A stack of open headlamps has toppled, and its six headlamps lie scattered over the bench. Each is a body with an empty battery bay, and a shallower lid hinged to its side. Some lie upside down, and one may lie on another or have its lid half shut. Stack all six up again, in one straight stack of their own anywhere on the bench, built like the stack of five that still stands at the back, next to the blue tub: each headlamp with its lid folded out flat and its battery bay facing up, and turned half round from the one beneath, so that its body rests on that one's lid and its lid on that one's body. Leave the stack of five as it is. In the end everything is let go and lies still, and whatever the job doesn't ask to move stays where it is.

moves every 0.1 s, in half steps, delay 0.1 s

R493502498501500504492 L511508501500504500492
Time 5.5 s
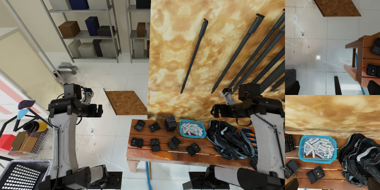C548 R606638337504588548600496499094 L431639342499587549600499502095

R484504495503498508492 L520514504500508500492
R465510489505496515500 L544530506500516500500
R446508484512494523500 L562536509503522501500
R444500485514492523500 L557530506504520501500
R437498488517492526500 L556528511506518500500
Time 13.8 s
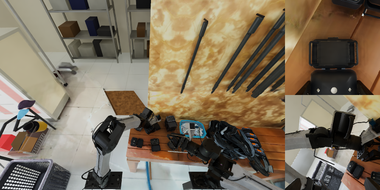C548 R535656312421512560545579543087 L519714351544587520543499410061

L498500501500500500491
L500490500
L500482500
L501462497
L499444496499500498490
L499428490496498489490
L502412487495496480490
L506402481490492465490
L500408475486488458490
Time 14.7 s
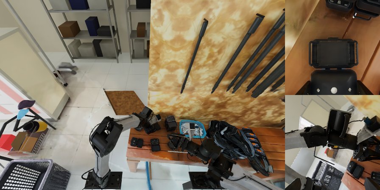C548 R535656312421512560545579543087 L519708349547586518543495410061

L497418467480484452490
L501420466478484448490
L510412467479484444490
L513404470481484443490
L514400474482486441490
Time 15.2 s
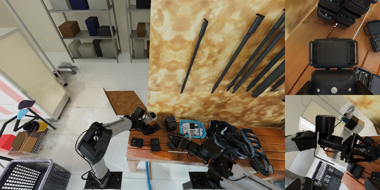C548 R535656312421512560545579543087 L518698341565575511547472416061

L514400474484486440490
L513402475482486441490
L510400473482486441490
R497498503501498502500 L511396475484486440490
R495498504499494504500 L509394476486486439490
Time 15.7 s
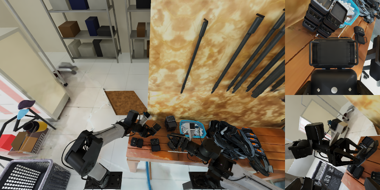C548 R535656312421512560545579543087 L518686333584554510543446428061

R486496509499486511500 L509392476486486439490
R479492513499478517500 L507390478486486439490
R469490515499468523500 L506388479486486439490
R463486508501460527500 L506384479488486439490
R469480496504464524500 L506400487496490451490
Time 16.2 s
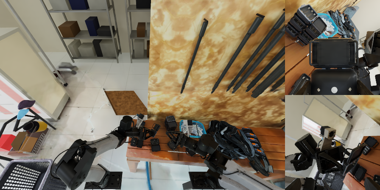C548 R533657317417511554538582543087 L518676327595529513531425442061

R469468489507464527500 L504402488497490454490
R473462488510466528500 L504406486500490456490
R475466496507468527500 L501412483499490458490
R484476495505476520500 L499422492502490468490
R489472491506478519500 L499424498504490469490
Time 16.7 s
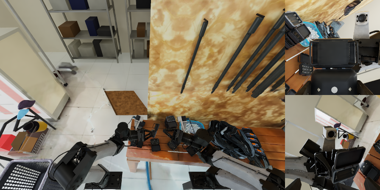C548 R529657320408503540523586546087 L518668323598512516518415451061

R490462491511482520500 L497430499506490473490
R491474497508482516500 L496438495504490473490
R489478499505484515500 L496442495502490476490
R491476499506486513500 L497444497502490476490
R491472499506488513500 L497442497505490477490
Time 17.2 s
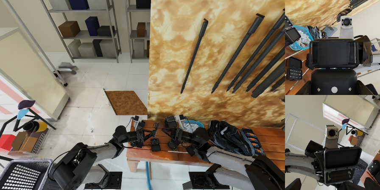C548 R527657320405496530511588547087 L518662321598501518509411455061

R494472500506488513500 L495444497505490477490
R496478501506492511500 L494450500506490481490
R498484501504494507500 L494454502507492483490
R499484498504496507500 L495458504508494487490
R500486500504498505500 L495460504508494487490
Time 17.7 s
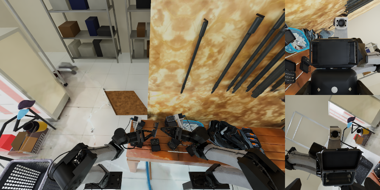C548 R526655320404492525505588548087 L518659320598496521506410457061

R499488503 L496464501507494489490
R499492503 L496466501507494489490
R499496503 L496472501508496491490
L497480503504496494490
L499492503
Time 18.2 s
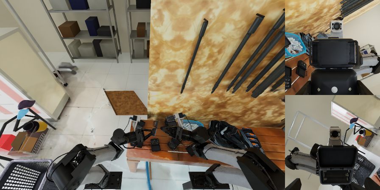C548 R526653320404489524502587550087 L518655321597491522502411454061

hold
hold
hold
hold
R495502504500498500500
R487500506
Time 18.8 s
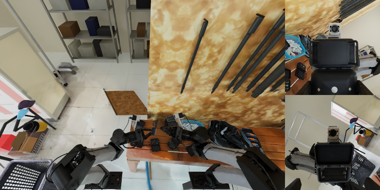C548 R526653320404489524502587550087 L517654321597490524502411454061

R474498511501496502500
R467494509
R465492508501496504500
R473492503
R480490503
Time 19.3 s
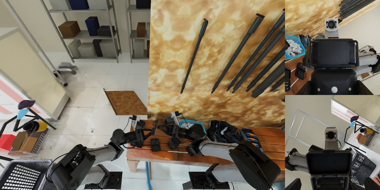C548 R522654322403489521501587549087 L517654321597490523502411454061

R480492503
R477492501
R478496503
R480498503
R482500502
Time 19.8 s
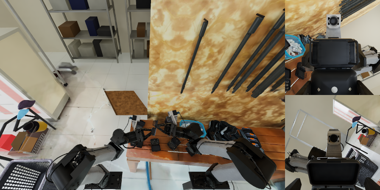C548 R518652323403488521500587550087 L517654321597490524502411454061

R484500501
R487502500
R490504501
R492506501
R494506500
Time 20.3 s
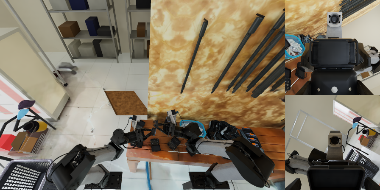C548 R517651324403487521499587550087 L517654321597490524502411454061

R493506498
R493506498
R495506497
R498506501
R498504501
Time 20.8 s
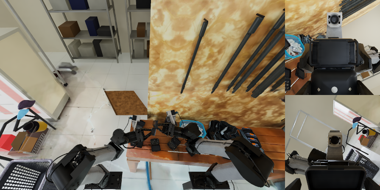C548 R516652323403487521499587550087 L517654321597490524502411454061

R500504500
hold
hold
hold
hold
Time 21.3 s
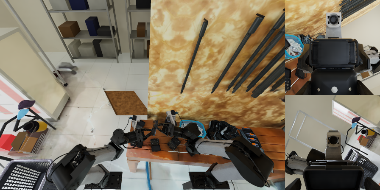C548 R516652324403488522500587550087 L517654321597490524502411454061

R500500500500500500465
R500500500500500500465
R500500500500500500481
R500500500500500500491
R500500500500500500491
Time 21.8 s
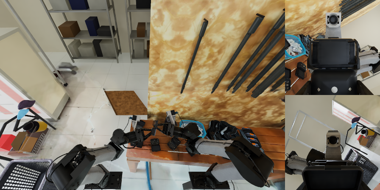C548 R516652324403488522500587550061 L517654321597490523502411454061

R500500500500500500491
L500500500500500500527
L500500500500500500527
L500500500500500500519
hold
hold
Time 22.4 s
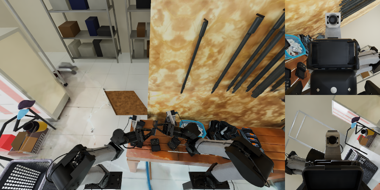C548 R516652324403488522501587549061 L517654321597490523502411454087

hold
R506498498 L492498501
R511500496 L484496503
R519506494498500494490 L472496505
R527512491496500489490 L465500508
R525522487492500477490 L460504512497498503500
R519534487491502467490 L461506509493498504500
R513552487485502456490 L448496515491492505500
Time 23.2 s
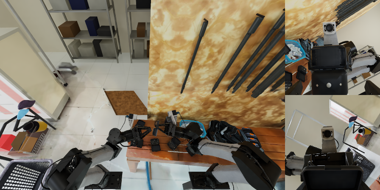C548 R518652323403491523504587549061 L513651322596488524501413450087

R508562491481504449490 L435488520489486506500
R505550496485502461490 L449496517487488504500
R504550494485502463490 L448500520483486506500
R506550492485502463490 L446504527479486507500
R505542490487504462490 L430492536481480506500
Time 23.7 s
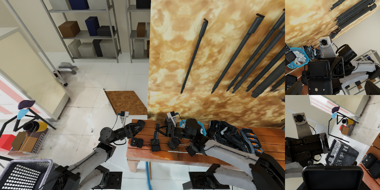C548 R519660322405518524527587541061 L501645326594488533507414449087

R505530490490504463490 L426478538485478505500
R507532489490504463490 L428476537485480505500
R508534491490504463490 L427478535484480503500
R509536490490504463490 L427478535484480503500
R509536490490504463490 L429476533484480503500
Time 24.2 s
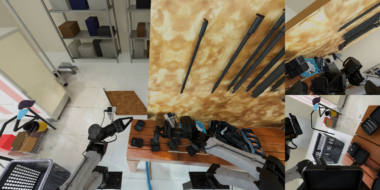C548 R519666320412540524547581535061 L486638334586490550518414452087

R509538490489504461490 L428472531486482503500
R509546490486504458490 L428470531488482502500
R511548490485504455490 L426472531488480502500
R512540492487504462490 L446482522489486499500
R516542490486504458490 L461490517489490499500
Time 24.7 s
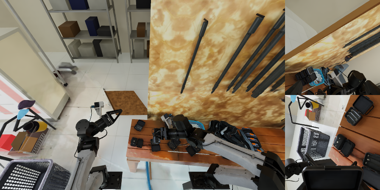C548 R518671319424561522565570529061 L470630341577493563527413458087

R517544488485506455490 L472498516489494499500
R514548487485506448490 L477500514491496499500
R516552486484506446490 L485500511494498500500
R522554484483508444490 L492504507
R526554485481510443490 L493502504
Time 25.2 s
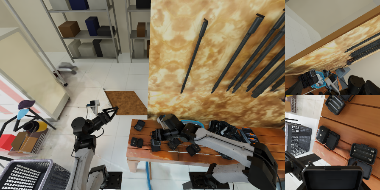C548 R517679318444581517582552524061 L466629343575495566528412461087

R528552484481510443490 L491500505
R528552484481512443490 L492500507
R532548481481512445490 L494500506
R532542481483512449490 L497500503
R532534483485512456490
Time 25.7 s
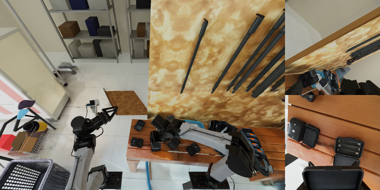C548 R517688316472595510595526519061 L466629343575496566528412463087

R532522487489510468490
R531518485490508472490
R527516487490508472490
R523520486490508470490
R523520486490508472490
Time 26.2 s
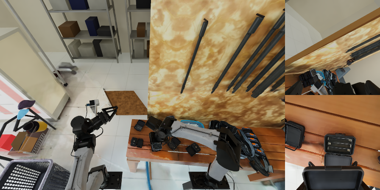C548 R518691316488599507598511516061 L465629343575496566528411463087

R525518485491508473490
R527512487492508475490
R523508488494506481490
R523506488495506485490
R523504488494506487490
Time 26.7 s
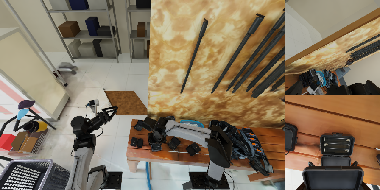C548 R518694315496600504599503515061 L465629343575496566528411463087

R521504489494506489490
R520504491494506489490
R518504492494506489490
R516502492497504491490
R513502494498502494490
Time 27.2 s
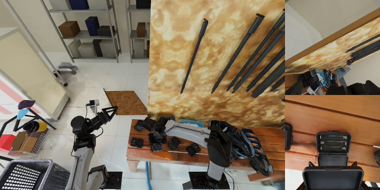C548 R519694315500600503599500513061 L465629343575496566528411463087

R508500497
R504500499
hold
hold
hold
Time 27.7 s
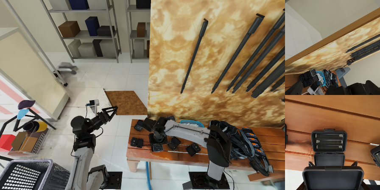C548 R521694314502600502599498513061 L465629343575496566528411463087

R498504507
R498510511
R493522523
R491530530
R487530532501500502490
R487526532
R486520526504500507490
R487520523504500507490
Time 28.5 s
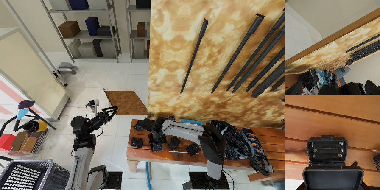C548 R520699316504600501599496512061 L465629343575496566528411463087

R490522520
R495522516
R499526511
R503528509
R503526508
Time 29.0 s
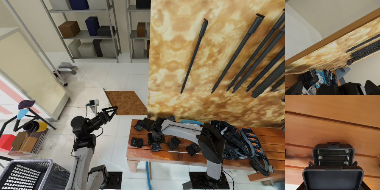C548 R518701318502600502599498511061 L465629343575496566528411463087

R503524508
R501520510
R503516508
R503514508
R504514507
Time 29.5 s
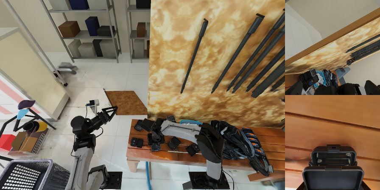C548 R518703318501600502599498511061 L465629343575496566528411463087

R504514507
R504514507
R504510507
R502506506
hold
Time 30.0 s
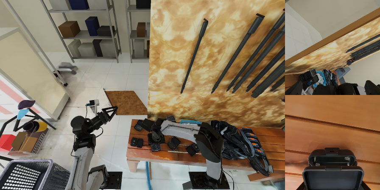C548 R519705319502600502599498511061 L465629343575496566528411463087

hold
hold
hold
R501500497499500498526
R501500497499500498526
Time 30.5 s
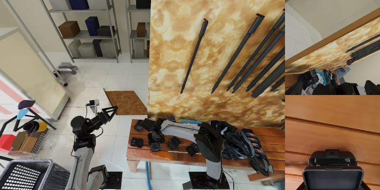C548 R519705319501600503599499512064 L465629343575496566528411463087

R501500497500500500518
hold
hold
hold
R498488501
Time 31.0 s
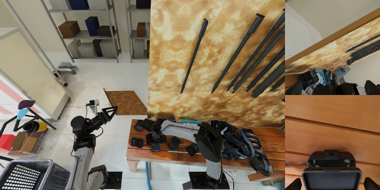C548 R519705319502600502599498512086 L465629343575496566528411463087

R500478500
R500458500
R498436501
R493426504
R495424504
R492440501503492503500
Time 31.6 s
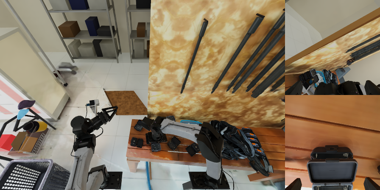C548 R519701319503600501599497512086 L465629343575496566528411463087

R487454500504486505500
R473466503506474506500
R461474503507464508500
R448478503510454509500
R440486503510446509500
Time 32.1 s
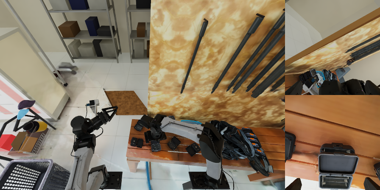C548 R516696320500600503597499522086 L465629343575496566528411463087

R438496504510444509500
R435498507510442509500
R431496509510442511500
R427492508511442513500
R426492506511442513500
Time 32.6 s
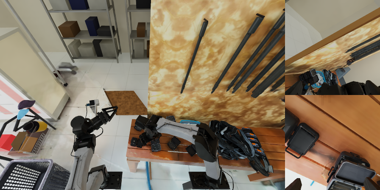C548 R509696320496600506585500552086 L465629343575496566528412463087

R427494503511442513500
R425494504511440513500
R425494504509440514500
R423494503509440514500
R422494501507440515500
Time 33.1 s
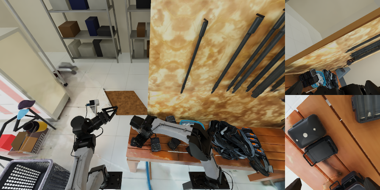C548 R500697322489599509564499577086 L465629343575496566528412463087

R439492495504456513500
R443492494504458513500
R447490493504460513500
R441490495503462514500
R449492494502470512500
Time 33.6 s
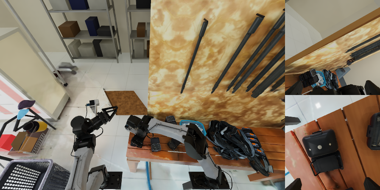C548 R493698324484598510542498591086 L465629343575496566528412463087

R455492492501474510500
R459492491501476510500
R456492489499474511500
R456492489499474511500
R458492489499476511500
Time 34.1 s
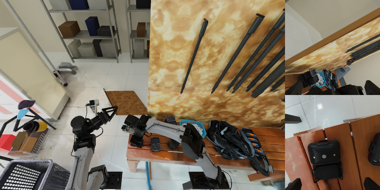C548 R489698325481598509530497595086 L465629343575496566528412463087

R462492488499478509500
R468492486499484509500
R471492484497488509500
R476494485496490508500
R478494484496492508500
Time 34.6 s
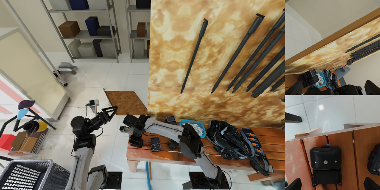C548 R487698325479597509522496597086 L465629343575496566528412463087

R478492486496494508500
R478494486496494508500
R479494488498496507500
R483494493497498505500
R489496498
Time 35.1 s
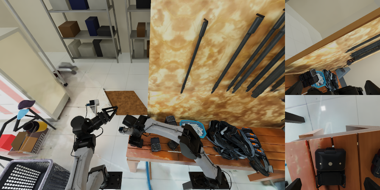C548 R486698324477597507520498598086 L465629343575496566528412463087

R494498502
hold
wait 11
R499510503
R495518504
R491536503
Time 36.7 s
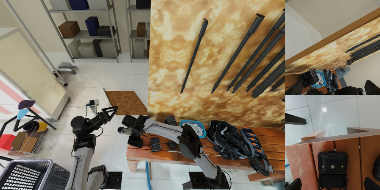C548 R484698323476597506519499598086 L465629343575496566528412463087

R489546504
R491548503503502501500
R496538499
R497534499
R496528499
